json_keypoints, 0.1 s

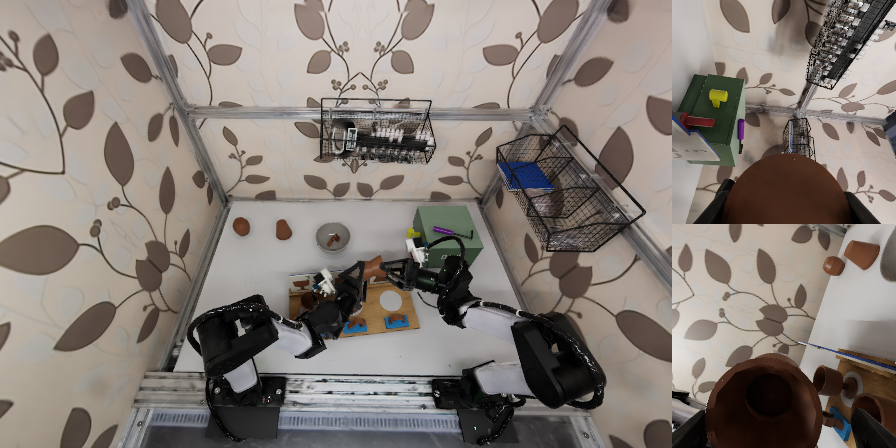R 275 -72 206, 31 95 -4, 30 -13 -95, 86. L 268 -8 206, 87 -49 9, 1 19 98, 63. Camera -124 55 898, 63 1 -77, 1 -100 -1
{"right": {"points": [238.5, -186.5, 210.0, 259.2, -65.3, 255.8, 291.0, -79.3, 155.5]}, "left": {"points": [164.1, 49.9, 195.9, 269.0, -0.2, 247.0, 268.0, -16.4, 165.3]}}

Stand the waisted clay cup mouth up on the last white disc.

{"right": {"points": [242.5, -179.1, 218.9, 261.8, -58.5, 266.7, 298.0, -71.8, 167.7]}, "left": {"points": [164.1, 49.9, 195.7, 269.0, -0.7, 243.9, 268.1, -15.9, 168.1]}}
